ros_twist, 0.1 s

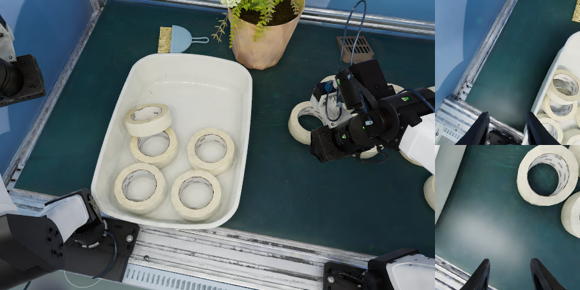R 240 -160 144, 25 20 -95, 50 -87 -6, 44. L 189 420 262, 43 23 -87, 49 -87 1, 42. Camera -117 -1 746, 47 9 -88, 19 -98 0

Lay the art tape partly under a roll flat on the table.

right_twist: {linear: {x: -0.041, y: 0.140, z: 0.031}, angular: {x: -0.09, y: -0.02, z: 0.16}}
right_gripper: {position: 0.045}
left_twist: {linear: {x: 0.000, y: 0.000, z: 0.000}, angular: {x: 0.00, y: 0.00, z: 0.00}}
left_gripper: {position: 0.042}
